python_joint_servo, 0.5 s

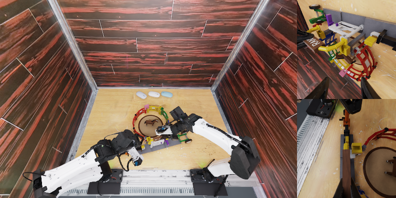R joints 38 83 60 -45 -39 -60, 182 -32 162, -16 67 -72, 97 26 2, 11. L joints -56 45 39 -39 -7 106, 155 108 180, 48 -52 -71, -16 74 -65, 49. Camera -114 51 911, 62 0 -78, 0 -100 0
right.servo_j([0.660, 1.455, 1.044, -0.787, -0.687, -1.052])
right.gripper.move(0.011)
left.servo_j([-0.981, 0.781, 0.677, -0.676, -0.114, 1.849])
left.gripper.move(0.049)

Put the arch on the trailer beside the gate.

right.servo_j([0.651, 1.478, 1.069, -0.804, -0.697, -1.051])
right.gripper.move(0.000)
left.servo_j([-0.981, 0.781, 0.677, -0.676, -0.114, 1.847])
left.gripper.move(0.050)
